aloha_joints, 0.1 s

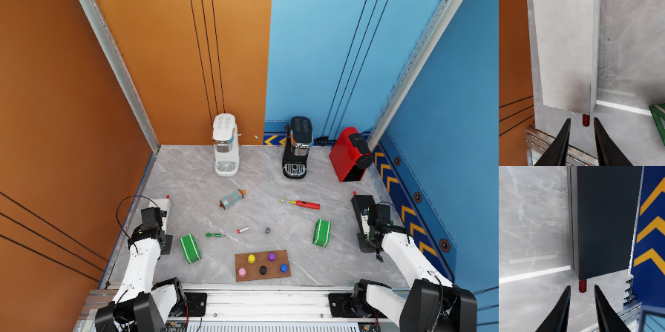R joints -12 63 30 -39 16 -16, 194 -398 44, 22 -34 -91, -2 -94 34, 33. L joints 18 57 29 -41 -15 19, 179 412 52, 23 35 -91, 5 -94 -35, 33. Camera -123 59 877, 64 1 -76, 1 -100 0
[0.309, 0.992, 0.504, -0.719, -0.264, 0.339, 0.34, -0.215, 1.103, 0.527, -0.679, 0.283, -0.271, 0.35]

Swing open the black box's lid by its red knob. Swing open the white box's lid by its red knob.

[0.323, 1.006, 0.455, -0.649, -0.247, 0.349, 0.34, -0.229, 1.131, 0.509, -0.604, 0.266, -0.290, 0.34]
